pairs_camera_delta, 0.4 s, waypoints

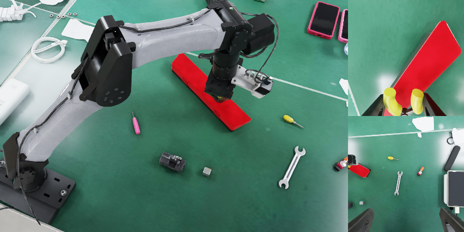R 350 8 465, 14 10 98, 91 37 -17, 92. L 129 -67 767, 10 44 89, -36 85 -38, 52. Camera 696, 2 -51 -86

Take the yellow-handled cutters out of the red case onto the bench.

R: position x=-50 y=-25 z=+73 rotation rx=+16.4 ry=+0.1 rz=-19.0 grip=-5 | L: position x=-106 y=-32 z=-13 rotation rx=-1.7 ry=+0.2 rz=+8.0 grip=-41
